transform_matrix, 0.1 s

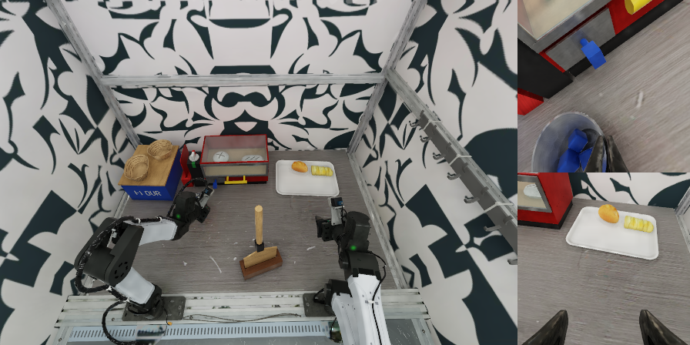R 248 -299 169, 84 12 -54, 15 -99 2, 69. L 389 180 49, 77 -21 -61, -47 -82 -32, 6. Camera -120 -47 884, 63 -1 -78, -2 -100 0
right matrix: 0.528 0.151 0.836 0.248 0.097 -0.988 0.116 -0.299 0.844 0.020 -0.536 0.169; gripper: 0.069
left matrix: 0.435 -0.470 0.768 0.389 -0.528 -0.824 -0.205 0.180 0.730 -0.316 -0.606 0.049; gripper: 0.006

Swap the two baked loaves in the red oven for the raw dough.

right matrix: 0.528 0.151 0.836 0.248 0.097 -0.988 0.117 -0.299 0.843 0.020 -0.537 0.169; gripper: 0.070
left gripper: 0.000
